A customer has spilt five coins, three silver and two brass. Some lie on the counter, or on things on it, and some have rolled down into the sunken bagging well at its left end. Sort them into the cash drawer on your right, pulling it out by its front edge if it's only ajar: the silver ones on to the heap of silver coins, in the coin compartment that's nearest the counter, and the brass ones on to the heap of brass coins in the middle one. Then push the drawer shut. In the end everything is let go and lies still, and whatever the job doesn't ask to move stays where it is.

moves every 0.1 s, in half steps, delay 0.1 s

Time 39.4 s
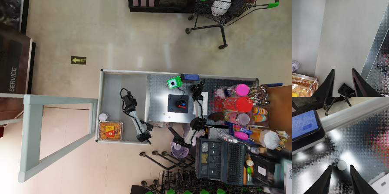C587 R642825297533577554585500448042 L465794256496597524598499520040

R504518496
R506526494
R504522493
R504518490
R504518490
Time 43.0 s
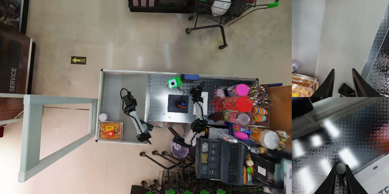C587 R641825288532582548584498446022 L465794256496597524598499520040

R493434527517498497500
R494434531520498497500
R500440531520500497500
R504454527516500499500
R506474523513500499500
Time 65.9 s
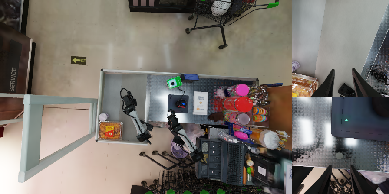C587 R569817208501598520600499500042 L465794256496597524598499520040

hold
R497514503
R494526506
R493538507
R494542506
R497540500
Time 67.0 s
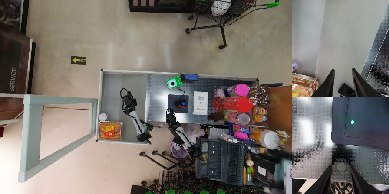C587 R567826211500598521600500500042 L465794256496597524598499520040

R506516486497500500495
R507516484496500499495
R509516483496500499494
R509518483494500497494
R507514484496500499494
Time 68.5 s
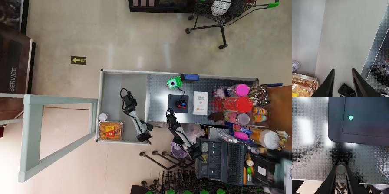C587 R569825207503598518600497500021 L465794256496597524598499520040

R490432504504500504500
R490452507504500504500
R493462507504500504500
R490460510506500506500
R489460514507500507500
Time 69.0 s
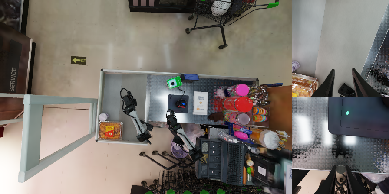C587 R569821206503598517600497500021 L465794256496597524598499520040

R489464514507500507500
R491476508506500506500
R497490503
hold
hold
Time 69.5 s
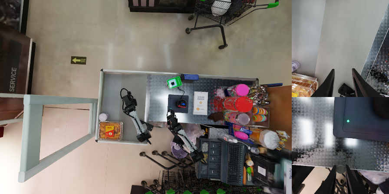C587 R567816207500598520600499500021 L465794256496597524598499520040

hold
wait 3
R521488493500502500500
R542476483500504500500
R589470468500516500500
R629478451497526497500
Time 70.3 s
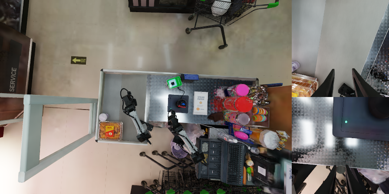C587 R571811208498597524600503496021 L465794256496597524598499520040

R657490437489534494500
R660494431486538494500
R657492431484542496500
R652492426484544499500
R644490418483548500500
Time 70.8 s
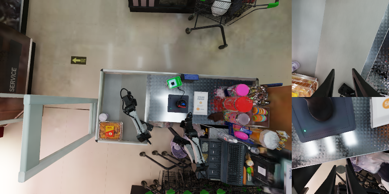C587 R606804200508597524592502460021 L465794256496597524598499520040

R639490413483550503500
R630484407484552504500
R625476410489554506500
R613470404493554504500
R605470396496554504500
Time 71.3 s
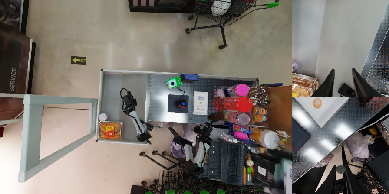C587 R637799182516598513562500421021 L465794256496597524598499520040

R585478379494554506500
R573482369496552507500
R554492362496548507500
R541498357497544508500
R523510367497534508500
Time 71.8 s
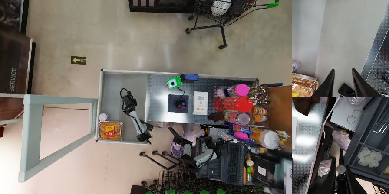C587 R654794152519598503518499402021 L465794256496597524598499520040

R512520378500528508500
R503540407500516508500
R500556429501510507500
R499568456503502506500
R504568470
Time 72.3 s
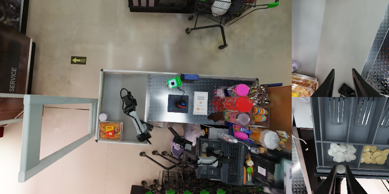C587 R653799132515599498497499400022 L465794256496597524598499520040

R510560479
R513554482501494499500
R511542489501494499500
R509532494501494499500
R507524499503494500514
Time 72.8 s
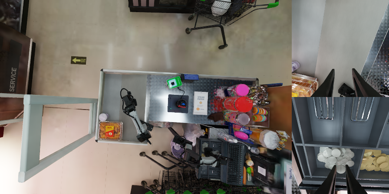C587 R654805128515599498497499400022 L465794256496597524598499520040

R503522500501494501513
R500524500503496503508
R499524501
R499520501
R501510501
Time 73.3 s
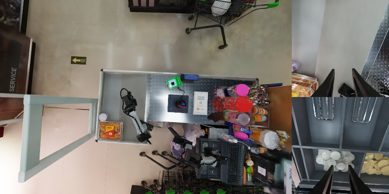C587 R654807128514599500498500400034 L465794256496597524598499520040

R503504500
hold
hold
hold
hold
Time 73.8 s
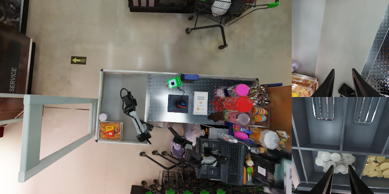C587 R655807128515599500499500400034 L465794256496597524598499520040

R490480496500502500496
R484458490500504500500
R476440479499508499494
R472424472499510496494
R459434456500510494494
R445452445500510497494
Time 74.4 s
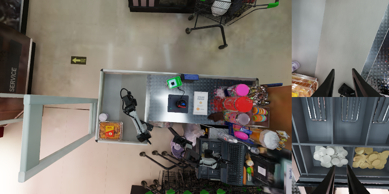C587 R652800122518598498491500400025 L465794256496597524598499520040

R431470436500502497494
R428474433500492494494
R431480439500480492494
R434486450500468492494
R444494466500460492494
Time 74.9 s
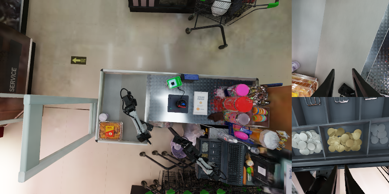C587 R637799105520598497484500401014 L465794256496597524598499520040

R449504477500458492495
R463526489501458493495
R476544496504462493495
R493550501503468494495
R504542496500478494500
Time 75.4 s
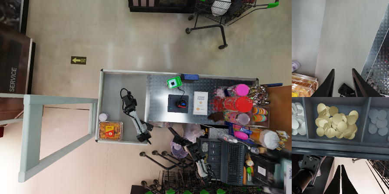C587 R628805101522597503501503400000 L465794256496597524598499520040

R538520490497486486500
R566506490499492479500
R592498490500496472500
R607494495502500467500
R620490493504502462500
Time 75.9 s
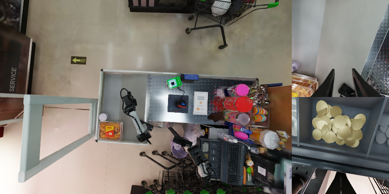C587 R636809100528596504508502400000 L465794256496597524598499520040

R630488492504502456500
R634484491504504456500
R637480488503504455500
R639478486503504452500
R640474485502502451500
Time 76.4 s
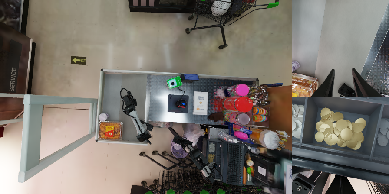C587 R655811099543590507508504400000 L465794256496597524598499520040

R644470483502502451500
R646466482500502449500
R649464482499502448500
R651456479497500446500
R640454479497500452500
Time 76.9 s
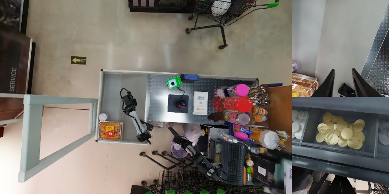C587 R674814099558581508507506400000 L465794256496597524598499520040

R626450479496500456500
R613444478494500463500
R608442478492498469500
R589442479492498472500
R572444479490498473500
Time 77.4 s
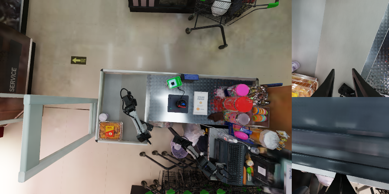C587 R686815098564576510506508401000 L465794256496597524598499520040

R558444482490498476500
R552446482492498477500
R552446482489498477500
R552446482489498477500
R548450483490498479500
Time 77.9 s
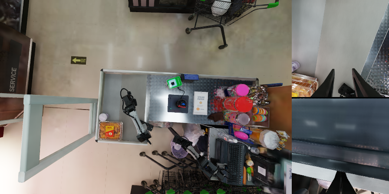C587 R689813097566575509506507400000 L465794256496597524598499520040

R538460487490498482500
R528472489493498484500
R527472490492496486500
R527472490492496486500
R527472490492496486500
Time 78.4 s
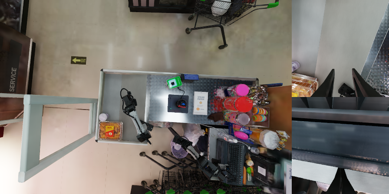C587 R690811097567574509505507400000 L465794256496597524598499520040

R528472489492496486500
R527472490492496486500
R527472490492496486500
R527472490490496484500
R527472490492496486500
R527472490492496486500
R499474493490496490511
R470478498490496493511
R445466501490496499521
R422458504489498506513
R405450512493498516520
R391460527503498531514
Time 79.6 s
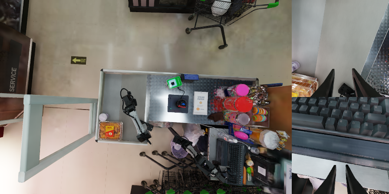C587 R687799095573568503507497400029 L465794256496597524598499520040

R398472531508498537514
R407480531511500537508
R419508532513500535500
R428532532514502534500
R436540527513504530500
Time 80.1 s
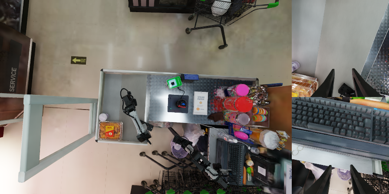C587 R680789096569572504510497401043 L465794256496597524598499520040

R442538521510504527500
R446534517510504524500
R448534515508504523500
R453530518507504521500
R463526520508502517500
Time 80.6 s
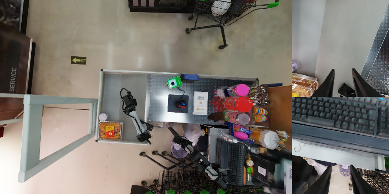C587 R677791096565576504508498400043 L465794256496597524598499520040

R470526521508502514500
R479524518508500511500
R487518513507500507500
R494506506
hold
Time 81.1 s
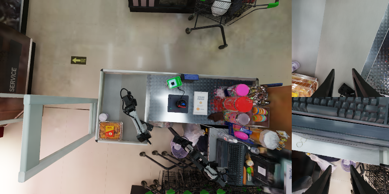C587 R673794099560580506508502400043 L465794256496597523598499520040

hold
hold
R503498500
hold
hold
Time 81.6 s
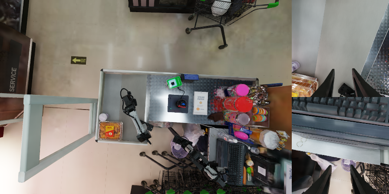C587 R673794099560580506508502400043 L465794256496597523598499520040

R504498501
hold
hold
hold
hold
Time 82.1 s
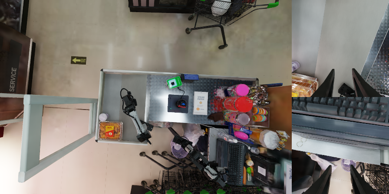C587 R673794099560580506508502400043 L465794256496597523598499520040

hold
hold
hold
hold
hold
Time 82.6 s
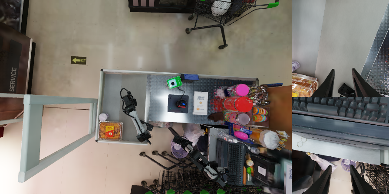C587 R673794099560580507508502400043 L465794256496597523598499520040

done
